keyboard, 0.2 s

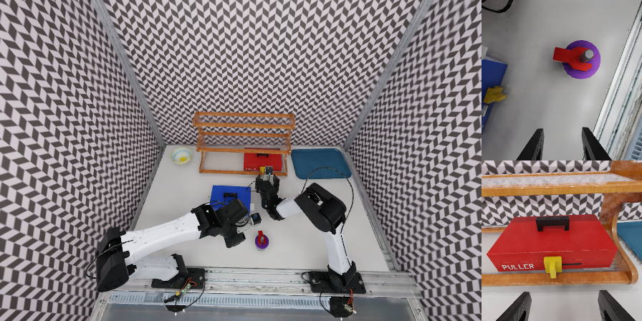R 121 823 583, 7 25 97, 100 0 -8, 67. L -11 772 271, 39 91 13, 32 0 -95, 38. Camera 908, -1 77 64, 100 1 0

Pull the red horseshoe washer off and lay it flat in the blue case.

R> d10 r12 s8 k1 j1 x1
